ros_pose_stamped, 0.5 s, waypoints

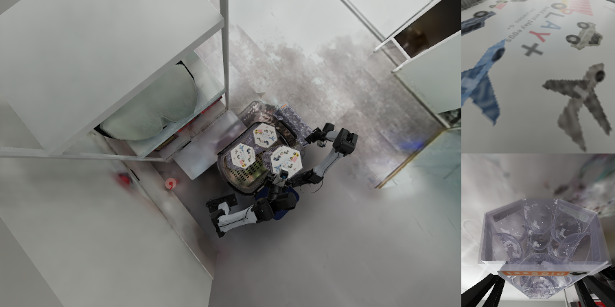R 288 -527 5, 25 10 -96, -41 91 -1, 94. L 144 -50 566, 64 -51 -57, -60 -80 5, 73. Camera 257 165 1449, 5 -1 -100, -29 -96 0
right_pose: {position: {x: 0.2877, y: -0.5269, z: 0.0048}, orientation: {x: -0.207, y: 0.969, z: 0.023, w: 0.132}}
right_gripper: {position: 0.0935}
left_pose: {position: {x: 0.1442, y: -0.0501, z: 0.5661}, orientation: {x: 0.844, y: -0.268, z: 0.434, w: 0.167}}
left_gripper: {position: 0.0732}

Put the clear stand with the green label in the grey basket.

right_pose: {position: {x: 0.2864, y: -0.5239, z: -0.0014}, orientation: {x: -0.203, y: 0.970, z: 0.024, w: 0.128}}
right_gripper: {position: 0.0946}
left_pose: {position: {x: 0.1551, y: -0.0719, z: 0.4877}, orientation: {x: 0.849, y: -0.273, z: 0.423, w: 0.160}}
left_gripper: {position: 0.0321}
